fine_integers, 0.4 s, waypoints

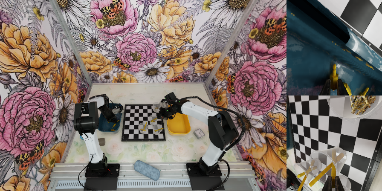R 317 -52 96, 10 55 -83, 9 -83 -54, 6. L 330 275 19, -12 -37 -92, -82 -49 30, 11. Camera -126 68 879, 64 -1 -77, -1 -100 1
31732,-5176,9583,-25554,-797,-1631,600,33026,27542,1930,24208,-13102,1032,1097

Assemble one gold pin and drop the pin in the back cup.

31619,-5426,10985,-25565,-774,-1646,0,32919,27604,6499,24218,-13262,1060,0
